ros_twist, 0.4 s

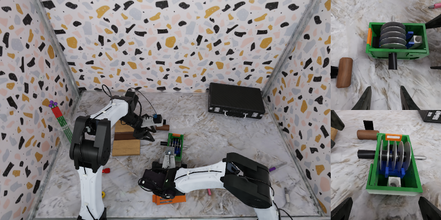R 261 36 58, 85 -12 -51, -12 -99 5, 97. L 378 114 89, -8 -67 -74, -99 12 0, 43. Camera -136 88 848, 66 -4 -75, -2 -100 3

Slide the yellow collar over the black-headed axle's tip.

right_twist: {linear: {x: -0.001, y: 0.003, z: -0.002}, angular: {x: 0.01, y: 0.00, z: 0.01}}
right_gripper: {position: 0.097}
left_twist: {linear: {x: -0.092, y: 0.128, z: -0.004}, angular: {x: 0.48, y: 0.54, z: 0.74}}
left_gripper: {position: 0.044}
